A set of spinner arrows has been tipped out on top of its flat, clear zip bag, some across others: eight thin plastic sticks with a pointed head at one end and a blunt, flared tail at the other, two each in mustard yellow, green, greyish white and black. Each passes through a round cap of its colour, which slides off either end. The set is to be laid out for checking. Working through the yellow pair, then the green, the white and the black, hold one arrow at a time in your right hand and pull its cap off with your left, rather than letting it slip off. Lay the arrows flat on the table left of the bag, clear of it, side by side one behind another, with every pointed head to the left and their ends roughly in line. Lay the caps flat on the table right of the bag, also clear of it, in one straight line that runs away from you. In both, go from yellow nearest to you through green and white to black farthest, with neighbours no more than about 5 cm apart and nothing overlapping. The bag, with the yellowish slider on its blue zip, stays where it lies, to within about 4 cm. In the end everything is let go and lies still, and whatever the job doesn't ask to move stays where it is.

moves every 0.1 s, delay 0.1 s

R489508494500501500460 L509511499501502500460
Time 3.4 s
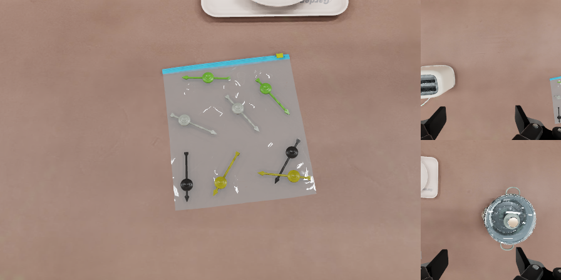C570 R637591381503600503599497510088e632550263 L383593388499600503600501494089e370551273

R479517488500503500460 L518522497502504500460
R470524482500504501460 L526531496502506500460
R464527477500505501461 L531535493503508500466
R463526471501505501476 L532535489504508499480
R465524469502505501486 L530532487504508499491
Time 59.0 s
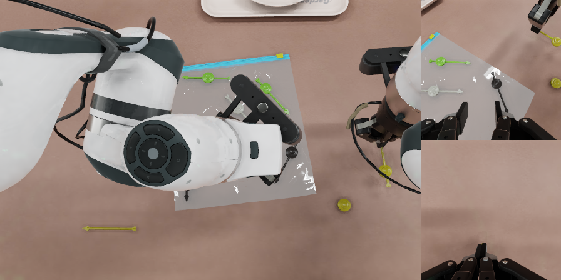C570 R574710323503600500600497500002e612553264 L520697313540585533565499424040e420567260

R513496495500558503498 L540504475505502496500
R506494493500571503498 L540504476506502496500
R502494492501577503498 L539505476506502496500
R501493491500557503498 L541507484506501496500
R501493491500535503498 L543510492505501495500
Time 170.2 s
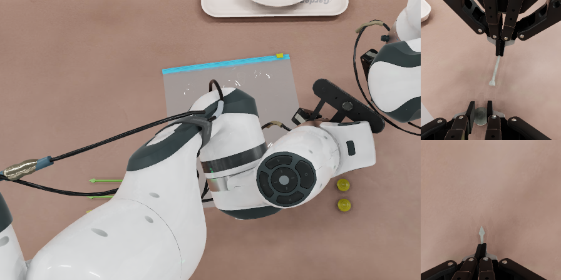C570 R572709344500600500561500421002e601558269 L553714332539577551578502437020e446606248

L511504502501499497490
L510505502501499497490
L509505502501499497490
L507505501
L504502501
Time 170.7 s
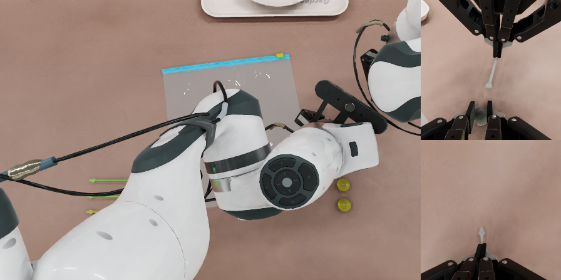C570 R572709344500600500561500421002e601558269 L555716332540576551578501438020e447608248

L502500501
L500498501
L499497500
L499497500
L498498499
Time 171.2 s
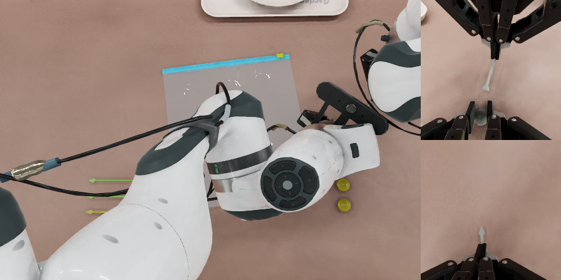C570 R572709344500600500561500421002e601558269 L556716333541575552578500438020e447610248

L498499499
L498499498
L498499498
L498499498
L498499498
L498499498
L498499498
L498499498
L498499498
L498500498
L498500498
L497501499
L497501499
L498501499
hold
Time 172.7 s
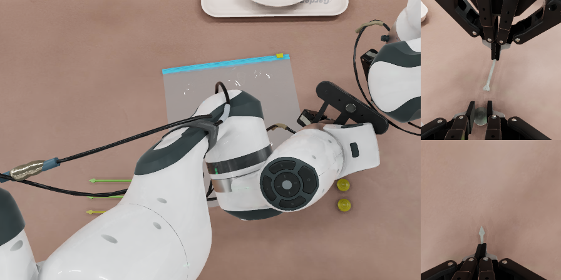C570 R572709344500600500561500421002e601558269 L556715332541575552578500438020e447610248

hold
hold
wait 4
L500500501500500500520
L500500501500500500520
L500500501500500500520
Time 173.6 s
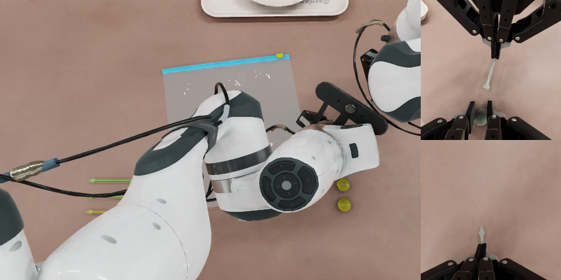C570 R572709344500600500561500421002e601558269 L556715332541575552578500438026e447609248

L500500501500500500514
hold
hold
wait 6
L500487501
L500474500
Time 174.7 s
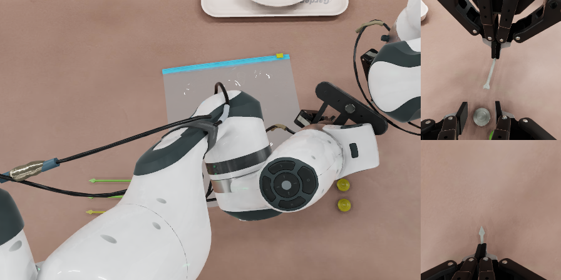C570 R572709344500600500561500421002e601558269 L556715332541575552578500438040e446608248

L488467497498500502500
L474464493497501503500
L464468490497501505500
R500500500500494500498 L455476491496502506500
R500500500500488500498 L450482494496502506500
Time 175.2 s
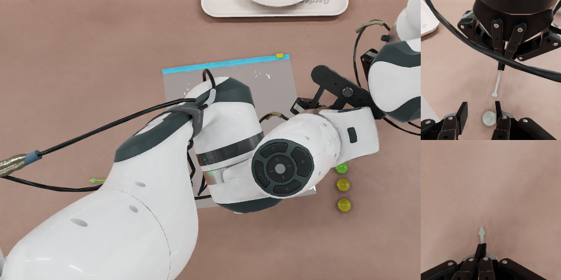C570 R572709344500600500562500421002e601558269 L550704333540577550579498439040e443597249

R500500500500485500498 L452488497496503506500
R500500499500483500498 L452490503496503505500
R499500499500482500498 L454491508496504504500
R499499499500482500498 L456491512497504503500
R488496496500481500498 L456491515497504503500
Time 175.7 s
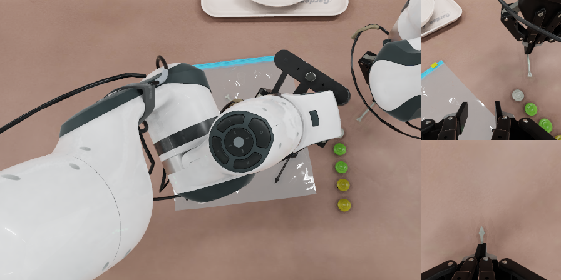C570 R573710345500600500577500436002e601558270 L533701335535582545579500438040e435584252

R477492493500481500498 L456490515497503502500
R469489491500481500498 L458490514497503502500
R463489489500481500498 L458489514497503502500
R462490487500481499498 L457489514496504502500
R464491486499481499498 L459489514497504502500
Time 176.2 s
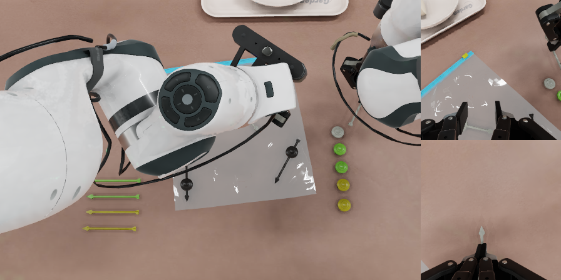C570 R563708343499600502589502455002e601559269 L516700342532586541578500438040e427575261

R464494485499481499498 L458489516497504502500
R464496486499480499498 L457488517497503502500
R466498487500481498498 L459489516497503502500
R465500487500481498498 L458489516497503503500
R465502488500481497498 L457489516497503503500
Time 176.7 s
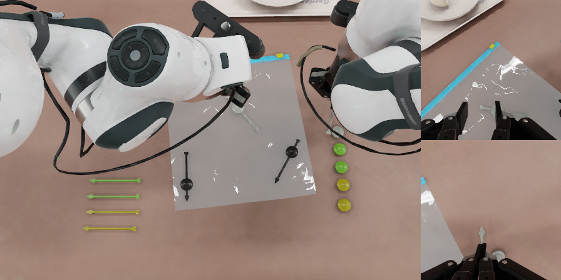C570 R549705339497600502597504477002e599559268 L500698349530588536577500436040e417567269

R466504489500481497498 L457490516497502503500
R465506490500481497498 L456490516496502504500
R464508491500481496498 L455490517496502504500
R465509492500481496498 L457490517496502504500
R464509492500481496498 L456490517496502503500
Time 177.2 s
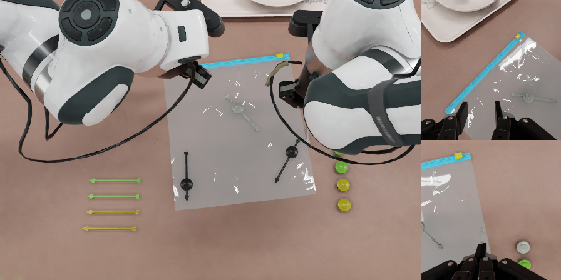C570 R536704335495600502600505500002e595560267 L484696355527591531576500435040e407562275

R463509492501480496498 L456490517496502503500
R464509492501481496498 L457490517496502503500
R463509491501481497498 L457490517496501503500
R463509490500481497498 L457490517496501503500
R464509491500481497498 L459491516496501503500
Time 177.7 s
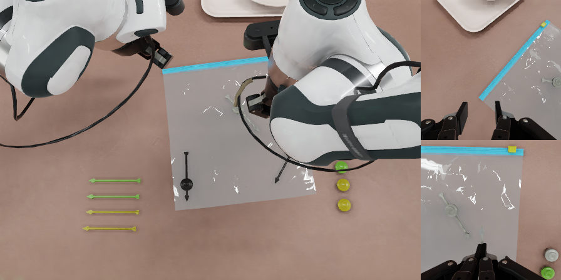C570 R522704332495600502597505524002e590563267 L467694362523594527575501434040e397559278

R464509491501481496498 L458491517496501502500
R463509491501481496498 L457491518496501502500
R464509491501481496498 L459491518496500502500
R462509490501480497498 L458490518496500503500
R460510490501480497498 L458490518496500502500
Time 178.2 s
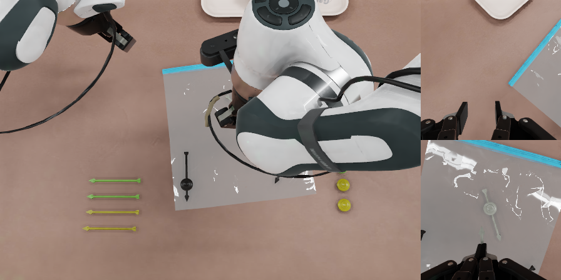C570 R509704329494600502589504546002e586567268 L451692368519596522574501433040e391557279

R464510491501482497498 L463490517496501502500
R461510490501480496498 L475492513
R457510490501478496498 L488493509
R464510492501482497498e481521510 L498495507
R461511491502481497498e480523510 L501496506
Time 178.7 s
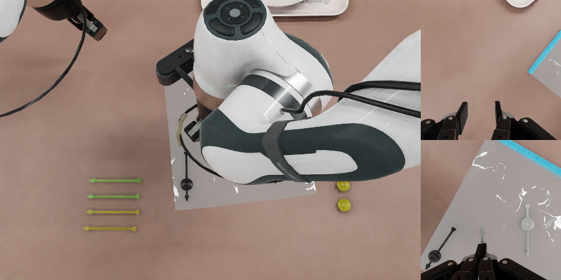C570 R494703326494600502575503566002e580572269 L441691371517597519573501432040e387556279

R459511491502480497498 L501496506
R466511492501483497498 L502496506
R462510492501482497498 L502496506
R460511492501480497498 L501496506
R466511493501483497498 L501497505
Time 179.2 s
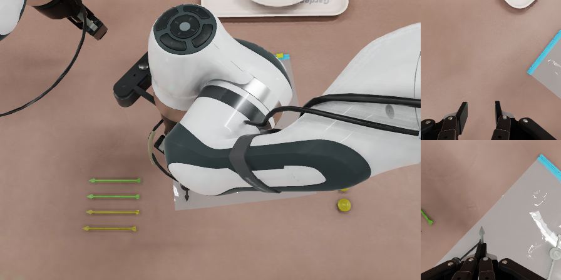C570 R481703322493600503557502582002e575577271 L442690372517597519573500432040e387556279

R462511492501482497498 L500499504
R459512491501480497498 L499500502
R465511493501483497498
R461512492501482497498
R458514491502480497498 L501502500
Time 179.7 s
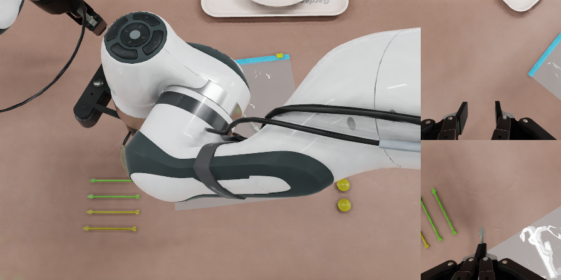C570 R468703319493600502537501593002e570585273 L442689373517597519574500432040e387556279

R464514492502483498498 L501502500
R462518491502482498498 L501502500
R463521491502482498498 L501502500
R467521492502484497498 L501502500
R469522492502486497498
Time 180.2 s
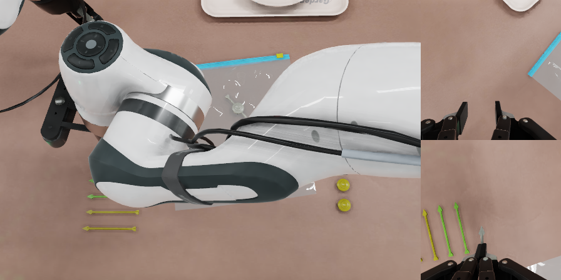C570 R455705317492600501515500599002e564595274 L442689373517597519573500432040e387556279

R473523493502488497498
R477522494502489498498
R483519495502492498498
R489519497502495498498
R493519497502497497498
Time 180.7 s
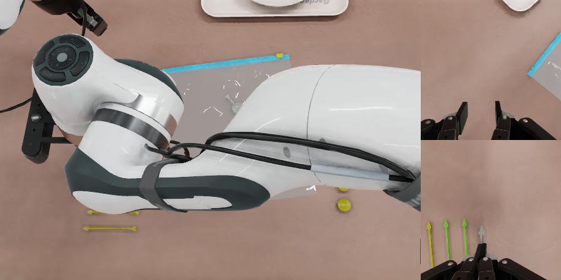C570 R448709316491600501503499600002e560605274 L442690373517597519573500432040e387556279

R496519496502498497498
R497518496501498497498
R498519495501499497498
R499519496501499497498
R500518496
